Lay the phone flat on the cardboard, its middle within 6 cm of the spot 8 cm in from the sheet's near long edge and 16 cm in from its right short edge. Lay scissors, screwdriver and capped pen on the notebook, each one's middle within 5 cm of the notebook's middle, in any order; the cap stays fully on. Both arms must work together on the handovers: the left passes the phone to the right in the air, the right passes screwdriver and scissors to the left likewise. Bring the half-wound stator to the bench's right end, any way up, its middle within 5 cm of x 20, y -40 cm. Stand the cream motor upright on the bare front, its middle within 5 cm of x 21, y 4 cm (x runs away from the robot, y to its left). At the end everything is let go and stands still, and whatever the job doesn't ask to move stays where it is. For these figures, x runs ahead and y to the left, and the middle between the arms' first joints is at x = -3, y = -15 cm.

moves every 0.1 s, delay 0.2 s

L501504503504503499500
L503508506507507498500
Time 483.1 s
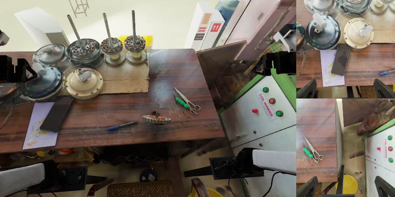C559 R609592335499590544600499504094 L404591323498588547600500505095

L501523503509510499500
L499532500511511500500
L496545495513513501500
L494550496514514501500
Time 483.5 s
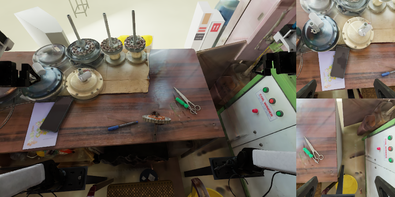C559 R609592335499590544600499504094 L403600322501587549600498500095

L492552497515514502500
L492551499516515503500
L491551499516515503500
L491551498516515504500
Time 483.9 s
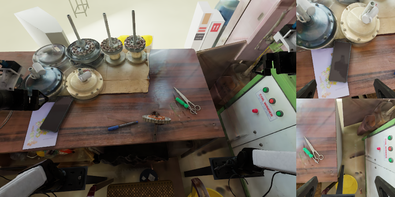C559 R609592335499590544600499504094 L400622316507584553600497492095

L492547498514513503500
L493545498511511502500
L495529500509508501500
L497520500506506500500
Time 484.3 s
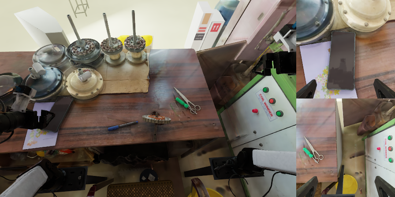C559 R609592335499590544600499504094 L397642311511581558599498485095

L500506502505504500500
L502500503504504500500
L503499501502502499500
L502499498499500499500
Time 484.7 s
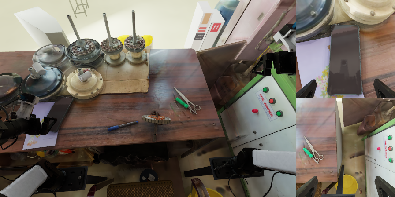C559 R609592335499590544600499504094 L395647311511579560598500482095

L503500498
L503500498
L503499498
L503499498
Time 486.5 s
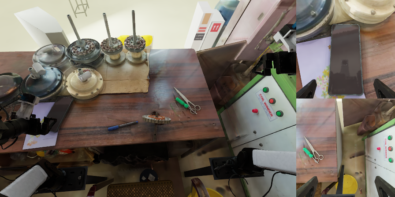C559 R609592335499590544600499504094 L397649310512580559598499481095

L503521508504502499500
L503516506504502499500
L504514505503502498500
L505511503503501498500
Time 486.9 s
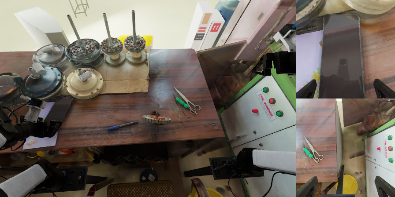C559 R609592335499590544600499504094 L397658311513580559598498480095

L506509502502501497500
L507506501502501497500
L507505500501501496500
L509505498500501496500
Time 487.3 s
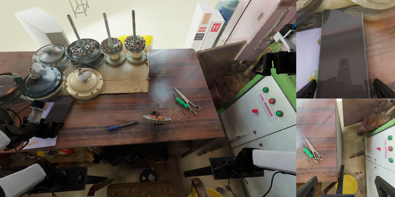C559 R609592335499590544600499504094 L396660311512579560598500480095

L509505497499501495500
L506502495498500496470
L503500494497499498470
L504500494497499498483
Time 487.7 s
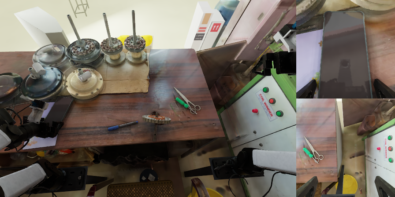C559 R609592335499590544600499504094 L396660312512579561598501480082

L504500495497500498484
R490501502502498502500 L508497492498500497484
R480501504505496504500 L513495489499501496484
R460505504507490506500 L523493479498502495490
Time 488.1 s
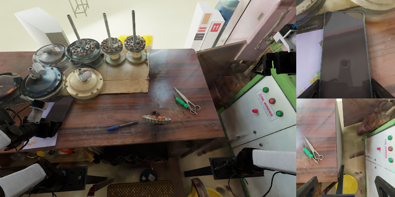C559 R609593335499590544600499504094 L396660312511579560598501480081

R444505502510485508500 L530493472499503495490
R430507500512480509500 L537488471501506494490
R425508500512479509500 L542485472502509493490
R423509502513479509500 L542473486503517494490
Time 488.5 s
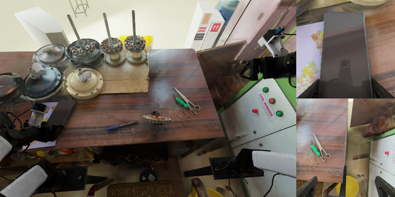C559 R593598334487588545598504520094 L402658304512580559598500479081

R423509504513479509500 L543464497504524495490
R423511505512479509500 L543455511504533495490
R421510505512479509500 L541449521504539494490
R419510504512478510500 L541449525504541494490
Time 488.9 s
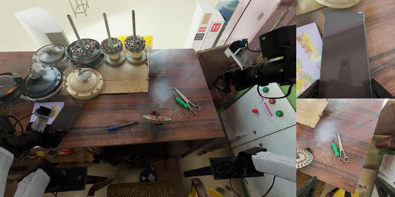C559 R569606331469584544588508546094 L412650302522580556592501462081

R417511503512477511500 L543451525504542494490
R417512503512475510500 L547457524505541494490
R416510502513473510500 L551460525505541494490
R415508501514473511500 L557472525504541493490
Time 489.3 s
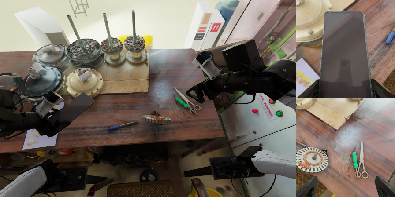C559 R544614328454580539572509568094 L422637311543580541569500428081

R416507499514473512500 L561480525503541492490
R415503499514473513500 L564486523502541492490
R414498499514473514500 L564487522501541491490
R420497500512476513500 L563485522501540491490
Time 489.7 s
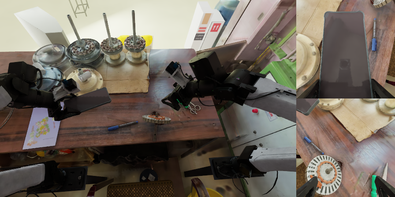C559 R520622326439574529550507586094 L438633322557580519532500405081

R426492500512478513500 L562485520500540491490
R446487502510485511500 L556485515499536491490
R463487503508490508500 L550486511497532491490
R478485503506494507500 L536487503495522492490
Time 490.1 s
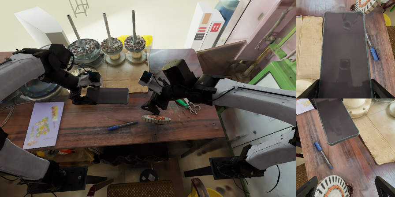C559 R500628325430569519530504595094 L456633334560580497490503401081

R485485504505496506500 L525488498494514493490
R493490505503499504500 L515488489493507493490
R498494507502502501500 L510488486493503493490
R498494507502502501500 L503495488494500497490
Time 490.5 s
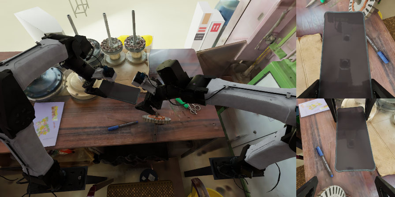C559 R497628325428567519528502596094 L465632339558580486472505404081

R497494506 L498501491494499500490
R497494504 L499501491494499500490
R497494504 L500500491494499499490
R497494504 L502499491494499498490
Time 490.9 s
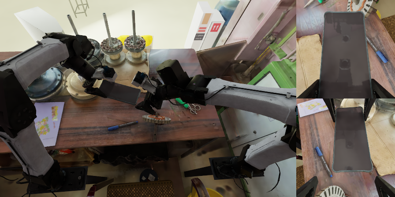C559 R497628326429567520528502596094 L464633339557581486471504404081

R497494504 L503498490494499497490
R496494503 L503498490494499497490
R496494503 L503498490494499496490
R496494503 L503497490494499496490
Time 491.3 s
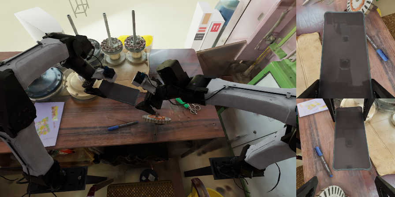C559 R497628326429567520528502596094 L464633339556582486471504404081

R496494504 L504497491494499496490
R496494503 L504496491494499496490
R497494503 L504496491494499496490
R497495503 L504496491494499496490
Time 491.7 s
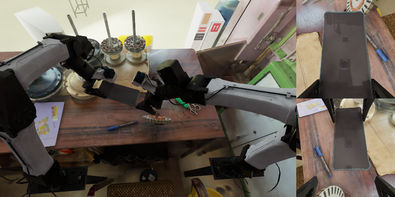C559 R497628326429567520529501596094 L463634339556582486471504404081

R497495503 L504496491494499496490
R497495503 L504496491494499496490
R497495503 L504496491494499496490
R497495502 L504496492494499496490
R496495502 L503497494496499497490
R496495502 L502498496497500498490
R497495503 L501499498
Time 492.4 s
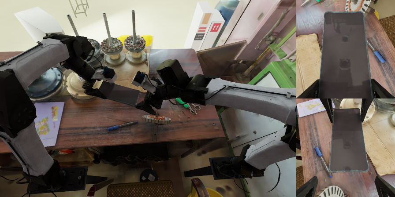C559 R497628326429567520529501596094 L464633337558580484471501404081

R497495503 L501499498
R497494503
R497495502
R497495502
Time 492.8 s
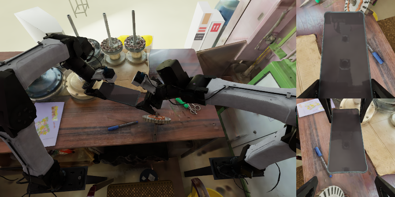C559 R497628326429567520529501596094 L464633336558580483471500404081

R497495502
R497495503
R497495503
R497495503
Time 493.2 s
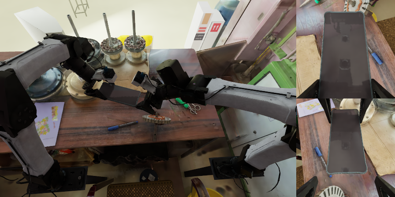C559 R497628326429567520529501596094 L464633336558579482471499404081

R497495502
R497495502 L500499502
R492496504
R487496506502500502500
R480499507502499502500
R476503506502498503500
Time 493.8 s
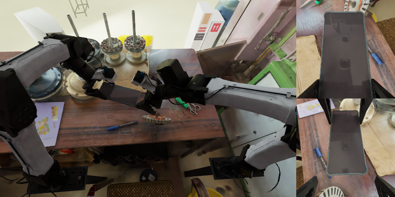C559 R496627327428567521529501596094 L465633336559579482471499404081

R475506505502498503500
R476506504502498503500
R480503504502498503500
R483501505502499503500
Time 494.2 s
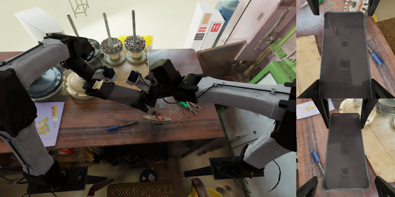C559 R490631328428567520527501596094 L465633336559579482471499404081

R486500504502499503500
R487500503
R489500502
R490498502
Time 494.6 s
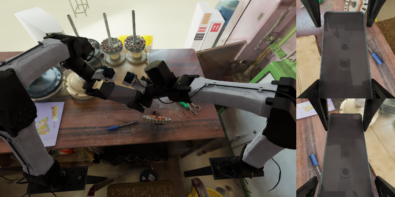C559 R487633329428566520527500596094 L465633336559579482471499404081

R492497502
R493496502
R497498500500500501470
R501501500499500499470
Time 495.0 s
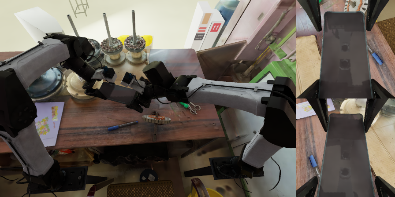C559 R486633330428566520526500596094 L465633336559579482471499404081

R501501500499500499484
R501501500499500499485
R500501499499500499485
R500501499499500499485
hold
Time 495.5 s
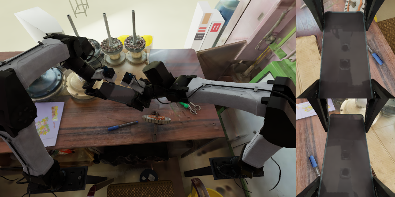C559 R486633330428566519526500597080 L465633336559579482471499404081

hold
hold
L498501500500499502515
L496503500501499503515
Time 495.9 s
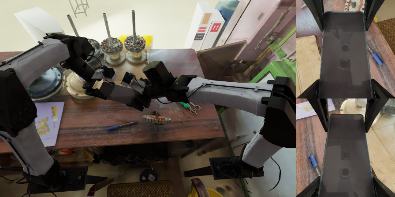C559 R486633330428566519526500597080 L465633336559579482471499404081

L496503500501499503512
R497494502502500503490 L496503500501499503500
R494487503503500505490 L497502500501499502500
R494486504503499506490 L499500500500500501500
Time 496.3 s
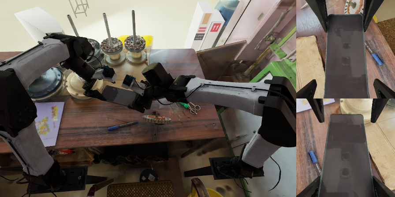C559 R488637329431571517527503596080 L465632336559579482471499404094

R494486504503499506490 L495496498
R493486503504499505490 L491493497499501502500
R488480508504496508490 L483487497499500503500
R484473515505494512490 L478482496500499504500
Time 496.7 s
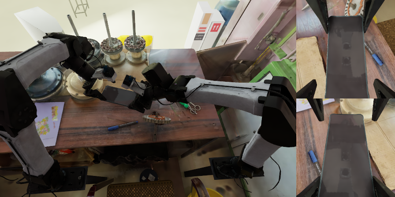C559 R488637329431571517527503596080 L464631337560578482472500404094

R484479531504494511490 L471487488501493505500
R488488545504495509490 L467493479501487507500
R491497560504497507490 L471501464502480507500
R494503566504497505490 L476506460504475508500
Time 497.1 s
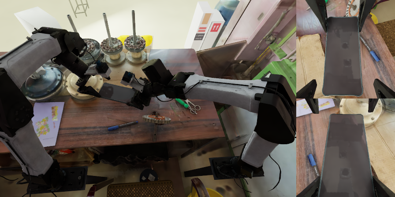C559 R485635336428567516525504597080 L458627335561578485477499403094

R494505563504497505490 L496521465505472508500
R493505557504497505490 L513532476506470507500
R491503543505496506490 L530545486506468506460
R488502532507496507490 L540550493507467504460
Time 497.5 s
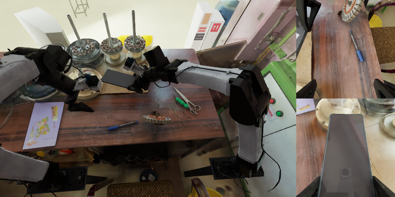C559 R485641359428566520529503596080 L455630318560580499500498400094

R489506519506495507490 L538545499508469503467
R490509513506495507490 L534538504509471502487
R489508510506495507490 L524524508509478501493
R491506511506496507490 L515515509509485500500
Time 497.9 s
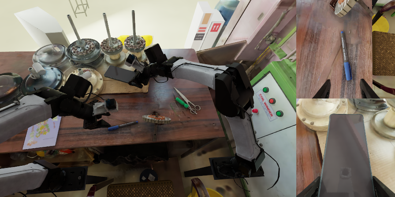C559 R485649366428566520529502596080 L468648305555584506519495402043

R492499510506497507490 L507504513509489500500
R493495509506497507490 L501500514508492500500
R493490507505497506490 L500498511506495500500
R494488505505496506490 L500498507505498500500
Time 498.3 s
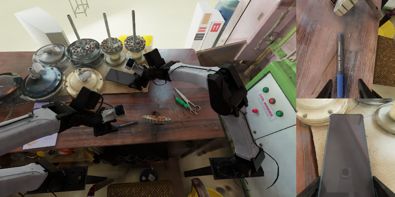C559 R484654368427566520529502596080 L472652304554583512528496404043

R499498502502498502490 L500498506505498500500
R503507499500501499490 L500498506505499500500
R503507499 L500498506505499500500
R502507499 L500498506505498500500
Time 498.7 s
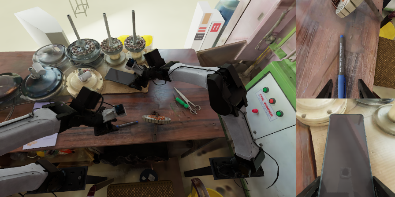C559 R484654368427566521528501596080 L473652305554583512528496404043

R501505499 L500499506505498500500
R500503499 L500499506505498501500
R500502499 L500499506505498501500
R499502499 L500499506505498501500
